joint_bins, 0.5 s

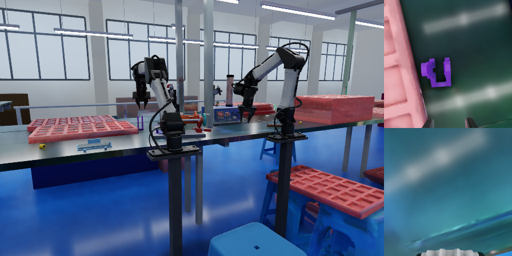R joints 16 84 52 -50 -1 43, 256 -235 70, 13 6 -99, -45 -89 -11, 39. L joints 1 134 130 -57 7 13, 571 296 148, 48 -12 -87, -24 -97 0, 24. Camera -882 649 288, 89 -42 -18, -43 -90 0

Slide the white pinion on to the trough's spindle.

126 128 119 153 85 79 0 128 128 128 128 128 128 68
